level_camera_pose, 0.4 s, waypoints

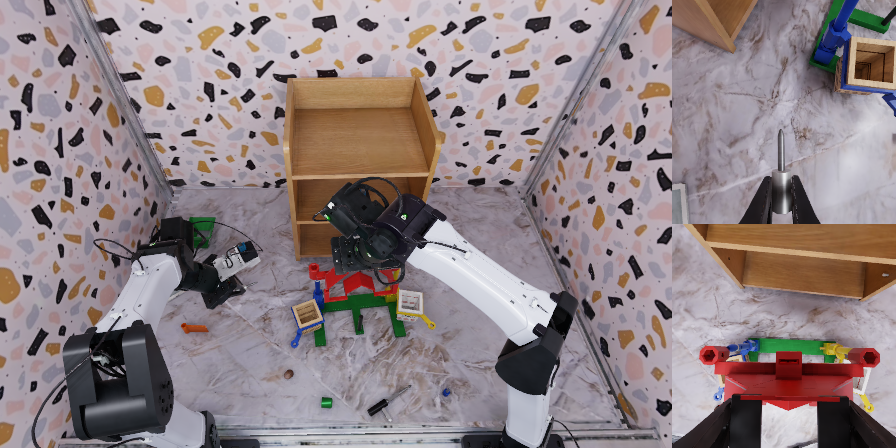R 62 621 433, -8 89 46, 99 1 15, 76. L -204 751 438, 48 83 29, 50 1 -86, 12. Camera 883, 1 77 64, 100 -2 0
R516655358492589546599501515076 L449688359548583529550501414012

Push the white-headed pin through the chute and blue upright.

R517654359494587550599500512063 L467687363560580510515502401000
